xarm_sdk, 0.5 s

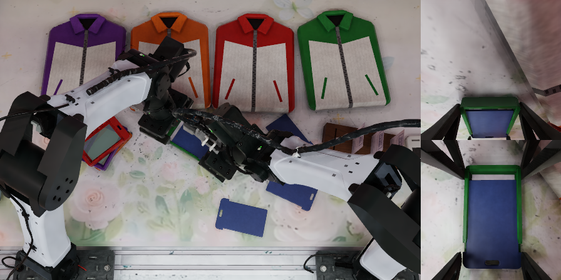R 248 3 21, 27 43 -86, 84 -54 -1, 67. L 302 91 19, -10 -18 -98, 86 -51 1, 66. Camera 1 -2 872, 30 1 -95, 0 -100 -1
right.set_servo_cartesian([247.6, 3.4, 21.5, -179.6, -30.3, 57.4])
right.set_gripper_position(620)
left.set_servo_cartesian([301.6, 91.0, 18.6, 179.7, 11.6, 59.1])
left.set_gripper_position(614)

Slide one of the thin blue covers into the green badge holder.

right.set_servo_cartesian([254.8, 15.4, 22.9, -179.3, -30.7, 56.8])
right.set_gripper_position(588)
left.set_servo_cartesian([299.5, 88.5, 18.5, 179.8, 11.8, 58.9])
left.set_gripper_position(517)
